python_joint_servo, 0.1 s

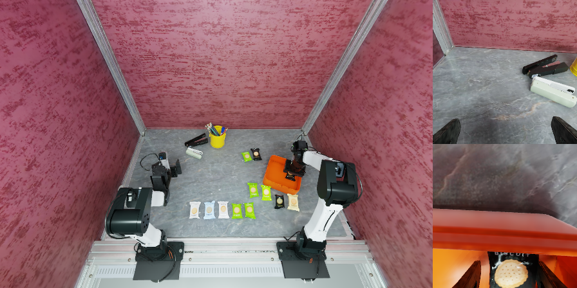R joints -7 111 70 -37 4 14, 388 -366 20, 21 -10 -97, -36 -93 2, 54. L joints 0 89 21 52 -2 -4, 397 314 115, 96 5 -28, 7 -100 5, 92. Camera -131 74 893, 64 -1 -77, -1 -100 1
right.servo_j([-0.127, 1.940, 1.227, -0.638, 0.067, 0.236])
right.gripper.move(0.054)
left.servo_j([0.005, 1.555, 0.368, 0.908, -0.042, -0.068])
left.gripper.move(0.092)

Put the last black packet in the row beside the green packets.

right.servo_j([-0.127, 1.939, 1.210, -0.611, 0.051, 0.228])
